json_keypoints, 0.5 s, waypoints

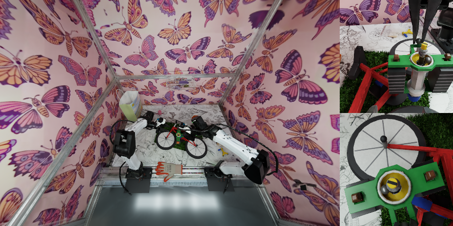R 229 -51 198, 22 61 -76, 93 -37 -2, 9. L 285 79 199, -14 -96 -25, -99 15 0, 41. Camera -116 49 883, 64 1 -77, 0 -100 -2
{"right": {"points": [202.3, -123.8, 289.5, 215.7, -45.6, 198.3, 242.5, -56.1, 197.8]}, "left": {"points": [302.5, 194.0, 228.5, 255.3, 83.4, 199.1, 315.3, 74.5, 199.1]}}

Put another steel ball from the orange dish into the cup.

{"right": {"points": [199.1, -122.7, 303.4, 217.3, -38.2, 219.2, 240.7, -46.9, 219.3]}, "left": {"points": [302.7, 194.1, 228.1, 255.9, 83.4, 199.0, 315.1, 74.6, 198.9]}}
